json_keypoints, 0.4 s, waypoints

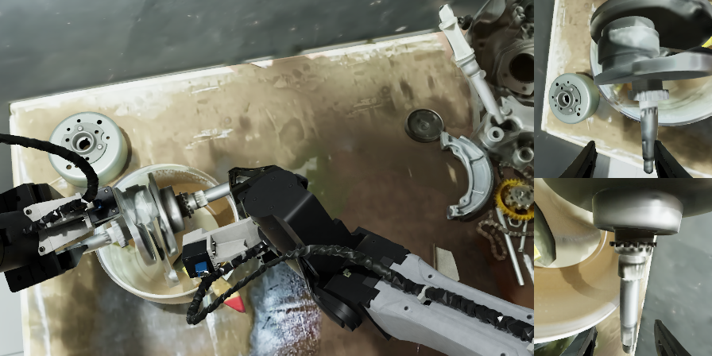R 290 32 101, 64 44 -64, 61 22 76, 53. L 252 236 131, 35 -31 -88, -92 -29 -26, 53. Camera 51 19 822, 33 -2 -94, -7 -100 0
{"right": {"points": [213.3, -20.8, 177.8, 267.2, 23.6, 73.6, 311.8, 39.7, 129.1]}, "left": {"points": [209.6, 272.9, 236.7, 218.1, 225.0, 121.0, 285.4, 246.4, 140.3]}}

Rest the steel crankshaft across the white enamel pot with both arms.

{"right": {"points": [201.2, -56.1, 230.3, 260.5, -20.0, 125.7, 304.5, -3.0, 182.6]}, "left": {"points": [179.4, 306.2, 278.3, 175.7, 265.0, 159.8, 244.5, 288.1, 172.5]}}
